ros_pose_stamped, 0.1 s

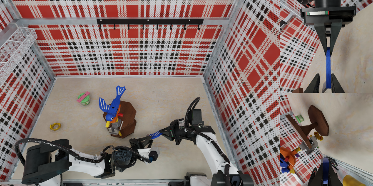R 235 -179 135, 30 77 -56, -57 -33 -75, 7. L 191 -117 147, 67 -73 -15, -54 -34 -77, 19. Camera -124 -61 876, 64 -1 -77, -1 -100 1
right_pose: {position: {x: 0.2347, y: -0.1786, z: 0.1347}, orientation: {x: -0.815, y: 0.341, z: 0.013, w: 0.468}}
right_gripper: {position: 0.0071}
left_pose: {position: {x: 0.1906, y: -0.1173, z: 0.1473}, orientation: {x: -0.494, y: 0.575, z: -0.652, w: 0.020}}
left_gripper: {position: 0.0191}

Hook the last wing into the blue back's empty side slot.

right_gripper: {position: 0.0000}
left_pose: {position: {x: 0.1835, y: -0.1105, z: 0.1442}, orientation: {x: -0.499, y: 0.575, z: -0.649, w: 0.021}}
left_gripper: {position: 0.0195}
